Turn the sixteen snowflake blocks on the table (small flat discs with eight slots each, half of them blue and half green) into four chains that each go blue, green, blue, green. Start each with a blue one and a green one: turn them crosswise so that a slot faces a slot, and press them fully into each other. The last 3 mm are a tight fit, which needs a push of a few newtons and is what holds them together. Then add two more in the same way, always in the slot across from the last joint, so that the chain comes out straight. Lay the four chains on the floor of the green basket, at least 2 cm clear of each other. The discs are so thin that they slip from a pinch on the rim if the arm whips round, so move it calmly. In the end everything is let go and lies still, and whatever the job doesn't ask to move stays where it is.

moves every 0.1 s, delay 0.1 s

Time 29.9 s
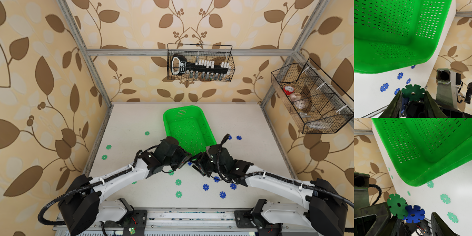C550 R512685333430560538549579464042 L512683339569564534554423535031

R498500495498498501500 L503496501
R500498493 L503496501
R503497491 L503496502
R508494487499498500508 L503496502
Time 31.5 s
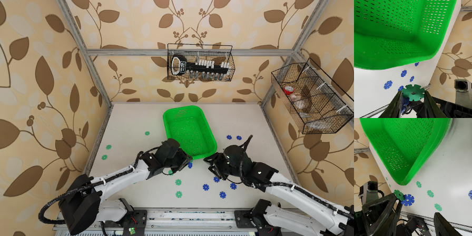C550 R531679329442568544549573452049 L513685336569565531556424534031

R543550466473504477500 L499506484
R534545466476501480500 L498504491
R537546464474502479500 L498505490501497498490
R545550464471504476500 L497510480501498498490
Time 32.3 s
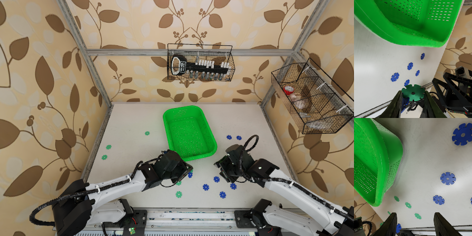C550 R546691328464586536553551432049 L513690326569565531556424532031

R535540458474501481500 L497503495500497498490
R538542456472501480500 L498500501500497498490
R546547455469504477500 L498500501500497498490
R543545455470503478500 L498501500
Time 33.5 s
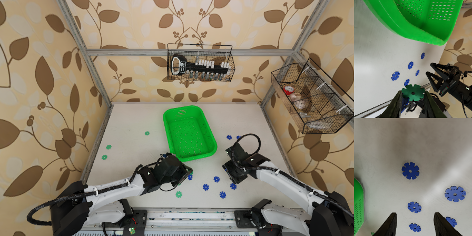C550 R561706328490597522549524416049 L512691324570563534554423534031

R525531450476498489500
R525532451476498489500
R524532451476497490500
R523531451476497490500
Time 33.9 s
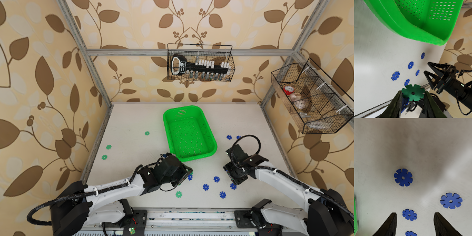C550 R563709328492597521549522415049 L512691324570563534554423534031

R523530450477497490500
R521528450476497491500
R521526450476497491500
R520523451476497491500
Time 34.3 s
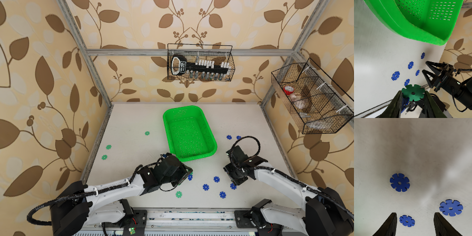C550 R564712328493597521549522416049 L512691324570563534554423534031

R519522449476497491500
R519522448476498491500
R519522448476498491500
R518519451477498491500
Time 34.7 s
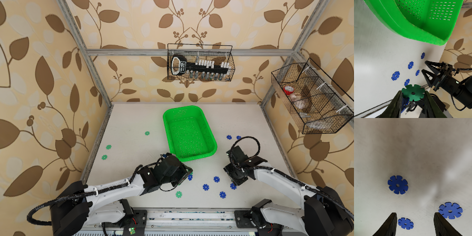C550 R565714327494598519549520415049 L512691324570563534554423534031

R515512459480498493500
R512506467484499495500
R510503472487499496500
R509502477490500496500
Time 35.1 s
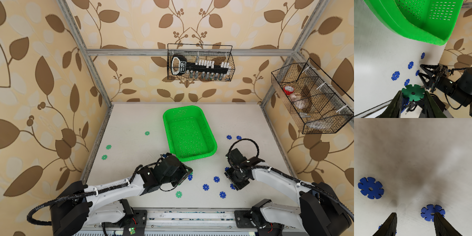C550 R567717321497600509551509414049 L512691324570563534554423534031

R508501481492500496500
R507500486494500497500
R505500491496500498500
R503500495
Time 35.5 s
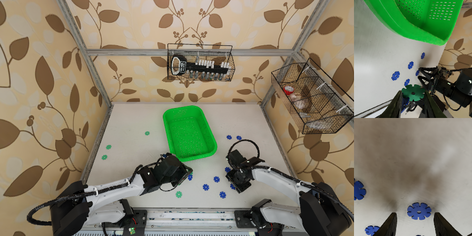C550 R569718317499600502551502414049 L512691324570563534554423534031

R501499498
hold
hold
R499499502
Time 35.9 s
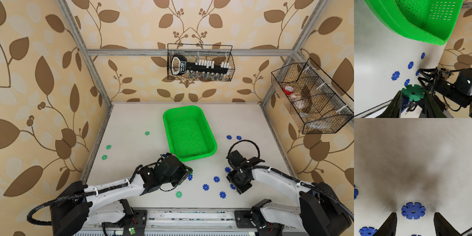C550 R569718315500600500551500414050 L512691324570563534554423534031

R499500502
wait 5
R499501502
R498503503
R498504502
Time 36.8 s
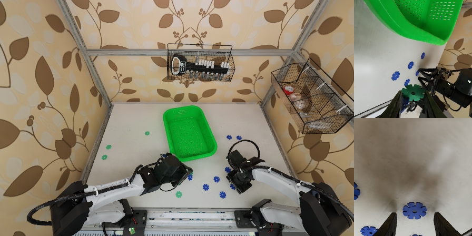C550 R569718316500600501551501414050 L512691324570563534554423534031

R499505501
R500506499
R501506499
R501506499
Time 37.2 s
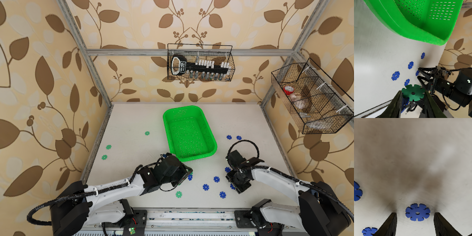C550 R569719316499600502552502414050 L512691324570563534554423534031

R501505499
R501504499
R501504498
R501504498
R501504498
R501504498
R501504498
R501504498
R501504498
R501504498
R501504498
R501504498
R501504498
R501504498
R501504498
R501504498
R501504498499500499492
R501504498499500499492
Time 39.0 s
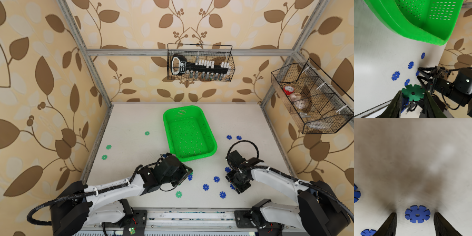C550 R569719316500600501552501414047 L512691324570563533554423534031

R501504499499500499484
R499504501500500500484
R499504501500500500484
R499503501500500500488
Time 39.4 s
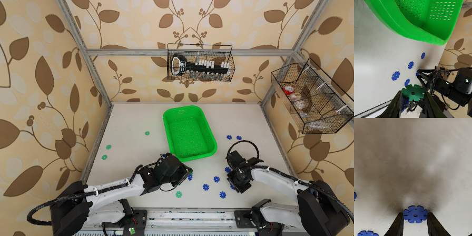C550 R569719316500600500552500414032 L512691324570563533554423534031

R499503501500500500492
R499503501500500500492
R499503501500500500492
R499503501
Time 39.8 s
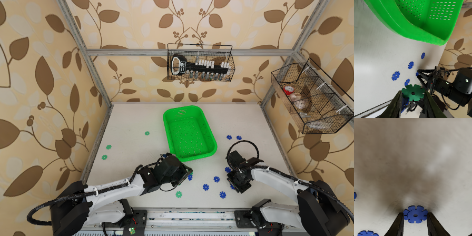C550 R569719316500600500552500414031 L512691324570563533554423534031

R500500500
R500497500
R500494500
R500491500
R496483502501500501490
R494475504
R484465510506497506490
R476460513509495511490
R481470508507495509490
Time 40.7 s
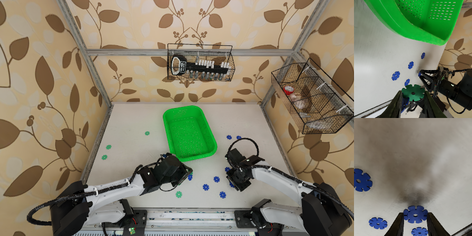C550 R565712318496600505554507416031 L512691324570563533554423534031

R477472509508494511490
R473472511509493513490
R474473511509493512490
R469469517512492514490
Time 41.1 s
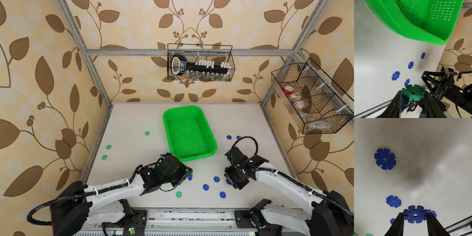C550 R560707319488599510557515419031 L512691324570563533554423534031

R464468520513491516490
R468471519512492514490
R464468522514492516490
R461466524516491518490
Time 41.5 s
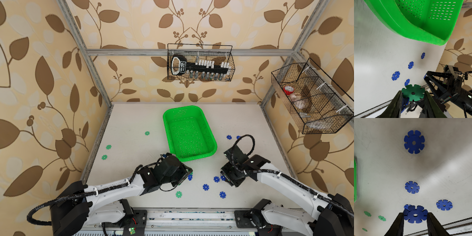C550 R553702322477596516560527425031 L512691324570563533554423534031

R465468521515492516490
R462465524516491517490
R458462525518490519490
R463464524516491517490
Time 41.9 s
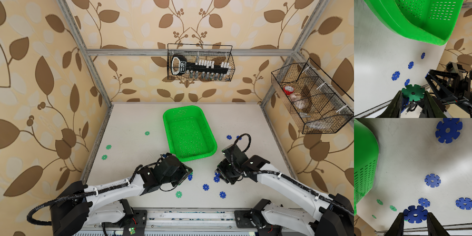C550 R545698326465591523561541432031 L512691324570563533554423534031

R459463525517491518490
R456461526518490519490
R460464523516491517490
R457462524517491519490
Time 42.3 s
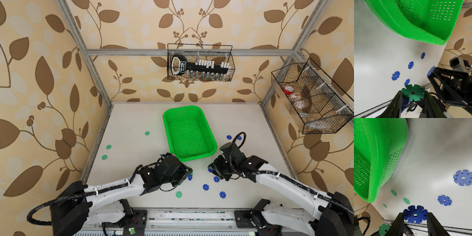C550 R536694329452583528560554441031 L512691324570563533554423534031

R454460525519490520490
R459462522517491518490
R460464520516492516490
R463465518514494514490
